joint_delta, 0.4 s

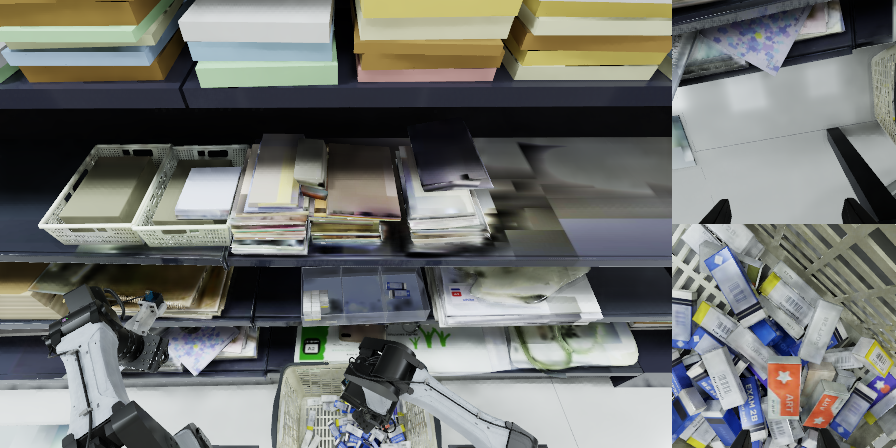R joints 59 166 61 24 5 17, 169 -55 -313, 15 8 -98, 66 -75 4, 37. L joints 39 72 58 -67 7 49, 190 439 124, 19 1 -98, -17 -98 -4, 63. Camera -83 35 882, 65 0 -76, 0 -100 0

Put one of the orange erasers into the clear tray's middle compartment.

R505513501491502505499 L501503504486531504499
